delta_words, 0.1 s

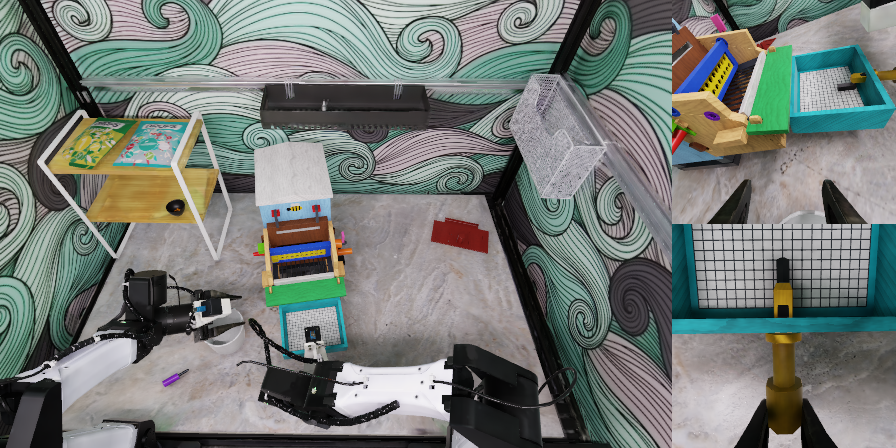R -38 819 267, -6 87 49, 99 -2 15, 22. L -216 752 392, 86 38 35, 19 40 -90, 51. Camera 885, 0 76 65, 100 0 0

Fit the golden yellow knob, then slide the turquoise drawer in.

R left 9 up 3 away 7 tipaway 0 close 21 L right 0 tipaway 0 open 1
